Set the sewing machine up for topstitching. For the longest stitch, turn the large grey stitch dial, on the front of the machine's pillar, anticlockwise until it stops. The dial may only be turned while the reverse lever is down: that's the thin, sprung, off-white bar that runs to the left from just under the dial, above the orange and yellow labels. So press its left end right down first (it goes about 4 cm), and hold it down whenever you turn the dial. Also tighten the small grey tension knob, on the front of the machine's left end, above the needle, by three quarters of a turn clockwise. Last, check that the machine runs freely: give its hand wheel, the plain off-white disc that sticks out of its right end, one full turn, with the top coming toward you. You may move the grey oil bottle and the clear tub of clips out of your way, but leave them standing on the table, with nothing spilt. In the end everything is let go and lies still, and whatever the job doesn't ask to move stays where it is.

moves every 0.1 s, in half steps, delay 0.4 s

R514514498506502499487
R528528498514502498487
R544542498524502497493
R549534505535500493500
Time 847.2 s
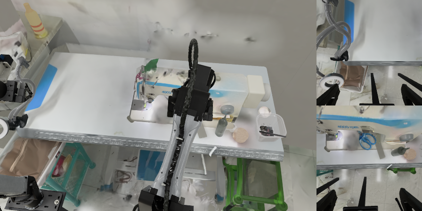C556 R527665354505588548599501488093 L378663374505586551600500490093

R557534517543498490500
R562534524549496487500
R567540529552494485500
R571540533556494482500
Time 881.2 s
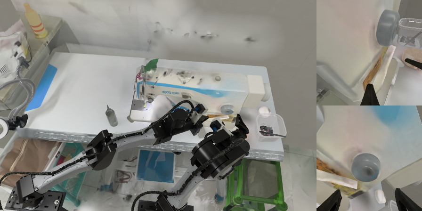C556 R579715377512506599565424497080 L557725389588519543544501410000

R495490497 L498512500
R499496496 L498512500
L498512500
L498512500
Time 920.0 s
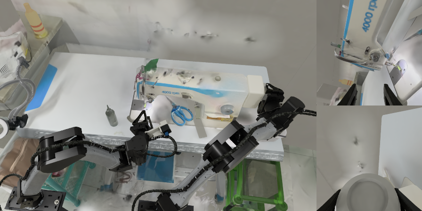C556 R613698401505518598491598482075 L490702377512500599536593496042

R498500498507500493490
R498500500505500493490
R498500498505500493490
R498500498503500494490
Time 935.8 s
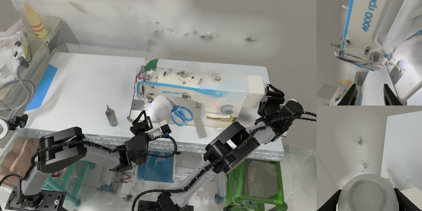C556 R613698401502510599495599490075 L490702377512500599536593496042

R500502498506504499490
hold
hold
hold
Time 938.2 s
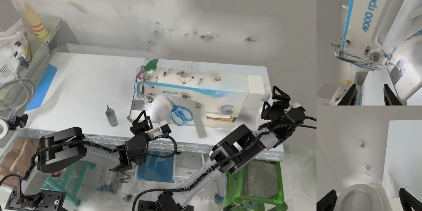C556 R620704400503515599491599486093 L490702377512500599536593496042

R476462489453504498500
R464476499452502501500
R449502511458502504500
R442522518463502507500
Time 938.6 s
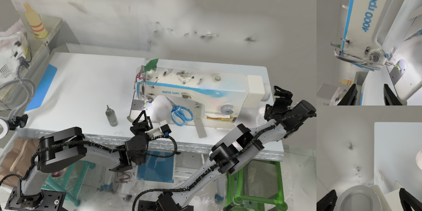C556 R622699398505537593491593463093 L490702377512500599536593496042

R457538508471502510500
R476522499483502506500
R497504494492504501500
R503494495
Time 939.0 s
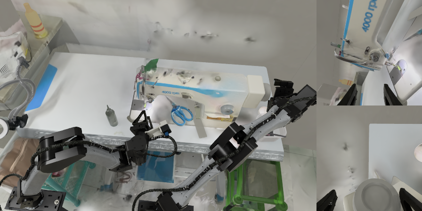C556 R615697401504553585492585447093 L490702377512500599536593496042

R504492497
R504490497
R502490498500500498478
R502488500500500498478
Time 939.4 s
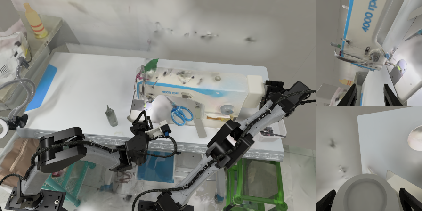C556 R612700401503558582490581443093 L490702377512500599536593496042

R502488500502500498488
R499498496
R499496496
R499498496
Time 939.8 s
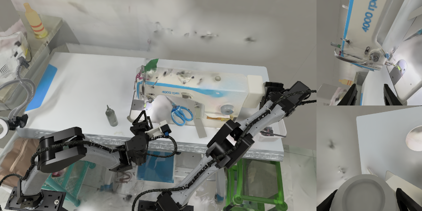C556 R613699401504558581491581443074 L490702377512500599536593496042

R502496498514500500490
R500496498530498498490
R502496498550498497490
R502494498562496496490
R502494498566494495490
R502494498568492495490
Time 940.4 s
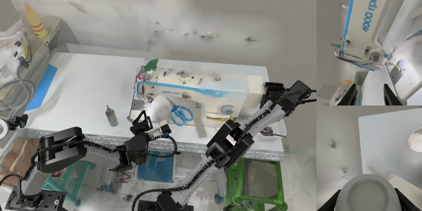C556 R613699401504554584491584447074 L490702377512500599536593496042

R502496498566492493490
R500496498565490491490
R498496498551490487490
R496496499533494487490
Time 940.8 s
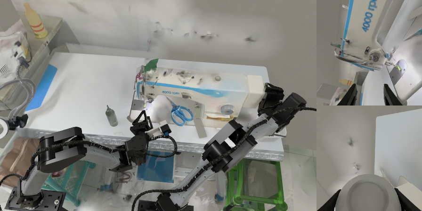C556 R613698402505526596492596474074 L490702377512500599536593496042

R496500499517498490490
R497500496509500491490
R498502498507500491490
R496502499507500491490
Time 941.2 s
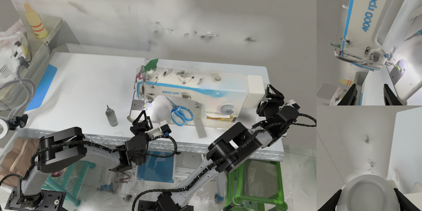C556 R613698402502502600492600498074 L490702377512500599536593496042

R498502498507500491490
R498500498505500491490
R498502498503500494490
R496502499501500494490
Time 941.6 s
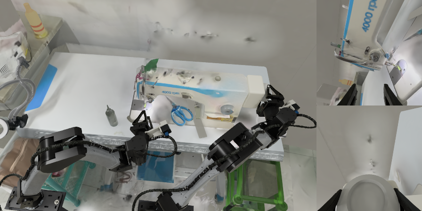C556 R613698402502500600493600500074 L490702377512500599536593496042

R496502499501500494490
R498502498501500494490
R496502499501500494490
R496502499501500494521
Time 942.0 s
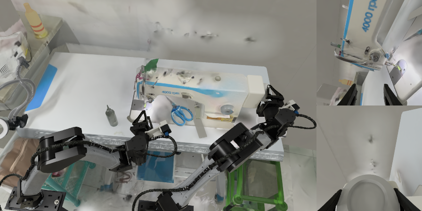C556 R613698402502499600493600501074 L490702377512500599536593496042

R496502499501500494521
R498500498501498494514
hold
hold
hold
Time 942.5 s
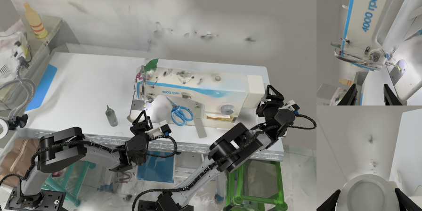C556 R613698401502498600495600502092 L490702377512500599536593496042

R518500500496500503500
R536498499494500503500
R542496494484500504500
R535498489475502505500
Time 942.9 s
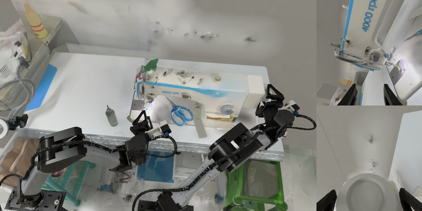C556 R613698401502498600497600502093 L490702377512500599536593496042

R516502488463502507500
R502500488457500510500
R492482487454500506500
R490460483454502502500
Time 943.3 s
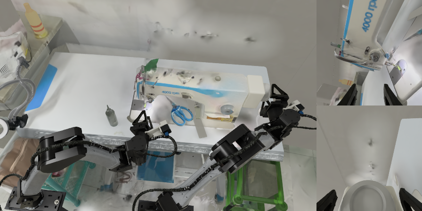C556 R619698400504502600498600498093 L490702377512500599536593496042

R486450484452504501500
R480454487450504503500
R468468490448504505500
R455486498448502507500
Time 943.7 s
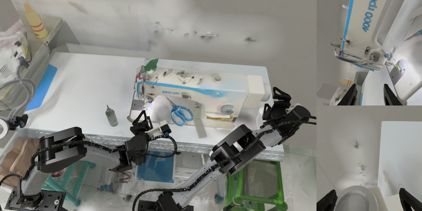C556 R621703399503523597493597477093 L490702377512500599536593496042

R439516510453502510500
R432542517457502514500
R445554508466502517500
R466536499478502513500
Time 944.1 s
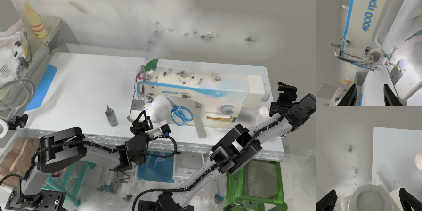C556 R622694398507542591496591459093 L490702377512500599536593496042

R477520497487502510500
R490506497493502505500
R490502499494502503500
R490500499494500503500
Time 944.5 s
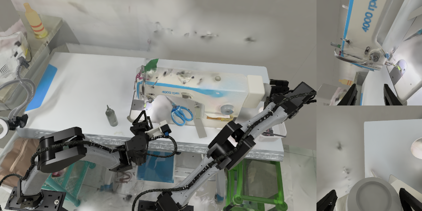C556 R615698401505555583492583445093 L490702377512500599536593496042

R490498501496500503478
R492494503498500502478
R494496503500500500489
R492502501
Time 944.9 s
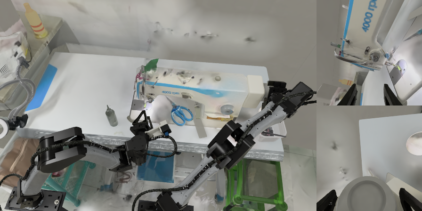C556 R614699400505557582490582443093 L490702377512500599536593496042

R494502499
R494502499
R494502501514498502490
R494502501528496500490
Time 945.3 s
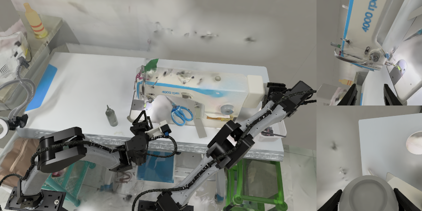C556 R614698400506557582491582443074 L490702377512500599536593496042

R494500501548496499491
R494500503560494498490
R496498503566492497490
R496496503568490497490
R496498501566488497490
R496498501564488495490
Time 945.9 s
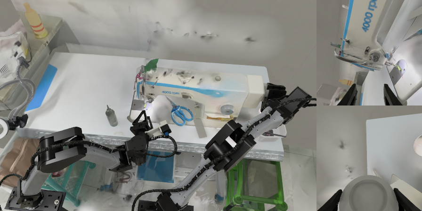C556 R614698400507540591493591460074 L490702377512500599536593496042

R496498501546490496490
R494498501528494498490
R496502501514496500490
R496502501508498499490
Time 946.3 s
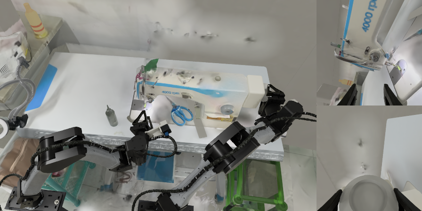C556 R614698401505510599496599490074 L490702377512500599536593496042

R496502501506498499490
hold
hold
hold
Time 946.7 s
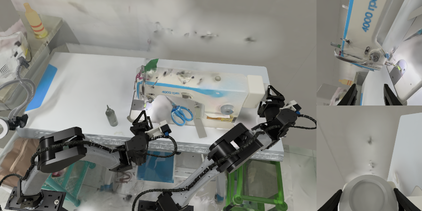C556 R614698401503500600496600500074 L490702377512500599536593496042

hold
hold
hold
hold
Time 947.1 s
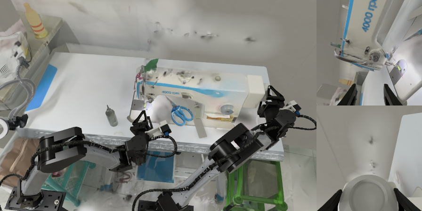C556 R614698401503498600497600502074 L490702377512500599536593496042

hold
R498502500498498500520
R498502500498498500520
R498502500498500500514
R505502495
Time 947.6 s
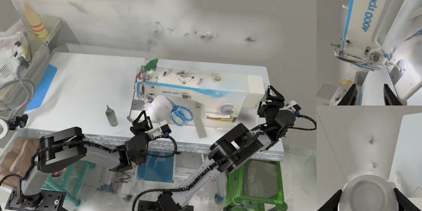C556 R614698401503497600497600503074 L490702377512500599536593496042

R507502493
R507500495
R525498493
R541496490496502499500
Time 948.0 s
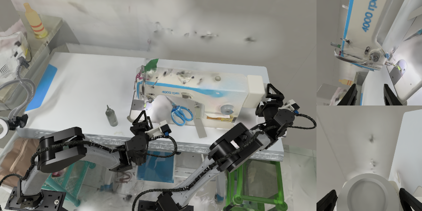C556 R613698401502498600496600502092 L490702377512500599536593496042

R543492490486502500500
R545490486476502499500
R532488482467504498500
R518482481462502499500
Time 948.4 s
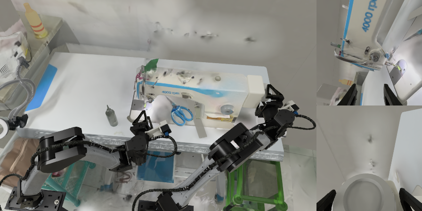C556 R614699402501499600494600501092 L490702377512500599536593496042

R506472481459502497500
R501454480457504494500
R497444480456504492500
R496444482455504492500
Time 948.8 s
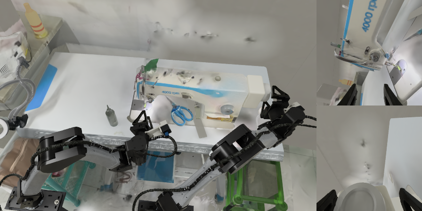C556 R619704400502515599490598486092 L490702377512500599536593496042

R486456488453504492500
R473472498453504494500
R457504508458502500500
R450530515460502503500
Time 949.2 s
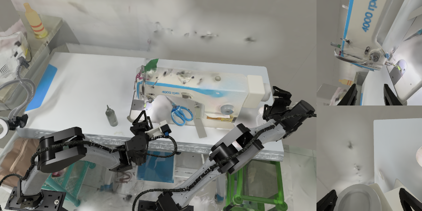C556 R620701398503535594489593465092 L490702377512500599536593496042

R467536507471504506500
R478524505482502504500
R498506498492502499500
R510496497497504494500
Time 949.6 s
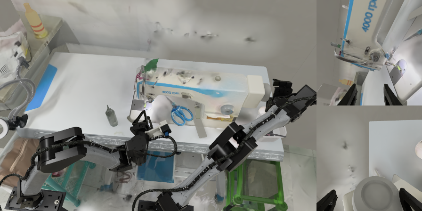C556 R616696400505552586492586449092 L490702377512500599536593496042

R512494496499502494500
R512492496
R510490499499502496479
R508490501499500496479
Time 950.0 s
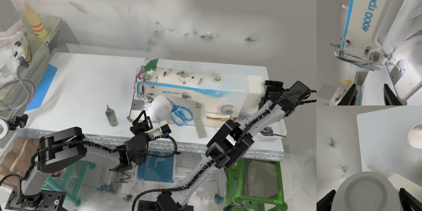C556 R611700401502558581489581443092 L490702377512500599536593496042

R506492501501500496488
R504500497500500498495
R504500499502502498495
R504500497502502498495
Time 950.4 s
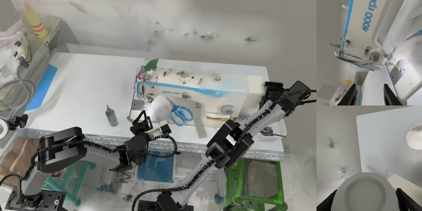C556 R612699401503558581490581442076 L490702377512500599536593496042

R504498499516500498488
R504498499532498498490
R504496499550498495490
R504496501560496494490
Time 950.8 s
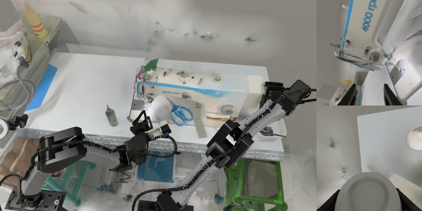C556 R612699401503558582490582443076 L490702377512500599536593496042

R504496499566496495490
R504496499568494497490
R502496500564494495490
R502498500561492492490
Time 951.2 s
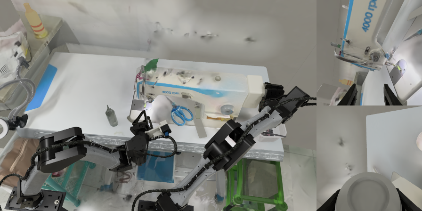C556 R612698401504540592493592460076 L490702377512500599536593496042

R498498500547492488490
R498498500529494488490
R498500500513498492490
R498502500507500493490
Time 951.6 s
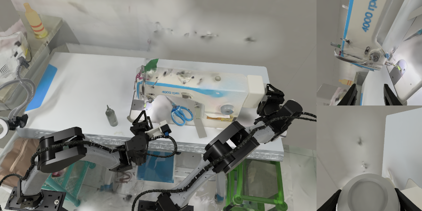C556 R613698401504510599491599490075 L490702377512500599536593496042

R498502500505500493490
R498502500505500493490
R498502500503500494490
R498502500501500494490
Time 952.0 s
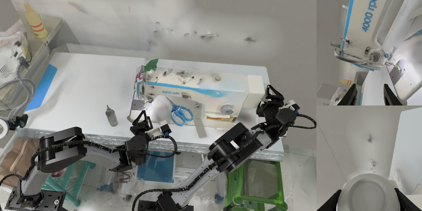C556 R613698401502500600493600501075 L490702377512500599536593496042

hold
hold
R498502500499500494519
R498502500499500494519
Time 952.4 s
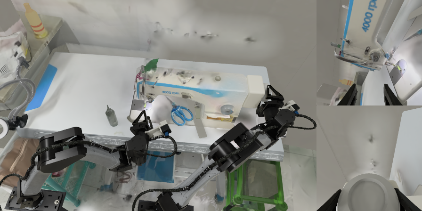C556 R613698401501498600494600502075 L490702377512500599536593496042

R498502500500500500514
R500504502497500508500
R500506502497500510500
R500506502497500510500
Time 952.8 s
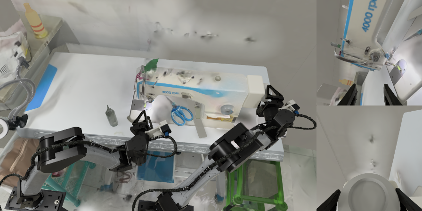C556 R613698401502497600500600503092 L490702377512500599536593496042

R518506500493500511500
R538506497491500511500
R542500494483500508500
R539494487475500505500
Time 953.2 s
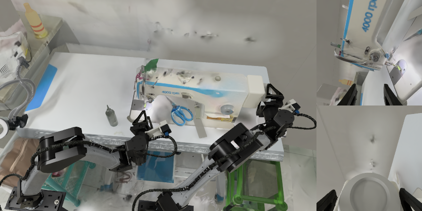C556 R613697401502496600501600504093 L490702377512500599536593496042

R520492483466500505500
R504486483460498503500
R492474485456498502500
R490452483455500498500
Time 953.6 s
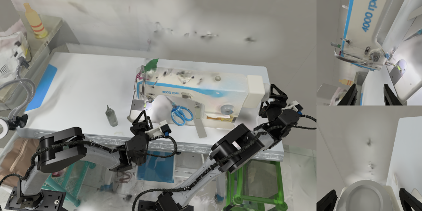C556 R619700400504504600495600497093 L490702377512500599536593496042

R486442484455500496500
R482448484453500498500
R471458492454500500500
R458474502452500502500
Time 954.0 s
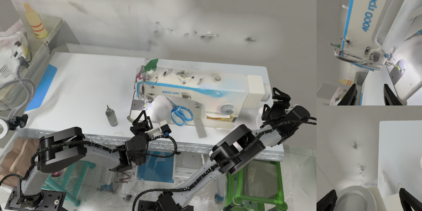C556 R621704399504525597490596475093 L490702377512500599536593496042

R441504512456498506500
R436530517461498509500
R450544507471500512500
R466530501481500511500
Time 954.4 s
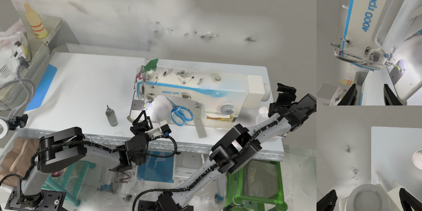C556 R621695398507544590493590457093 L490702377512500599536593496042

R484512498491498505500
R492504497
R494498499
R496492501
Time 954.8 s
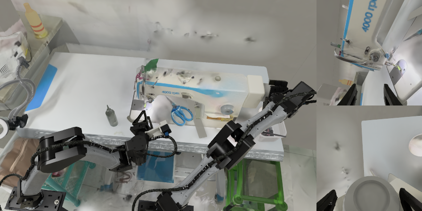C556 R614698401506557582490582444093 L490702377512500599536593496042

R498486502502498498478
R499488504502498498478
R498494502502500500489
R496502499
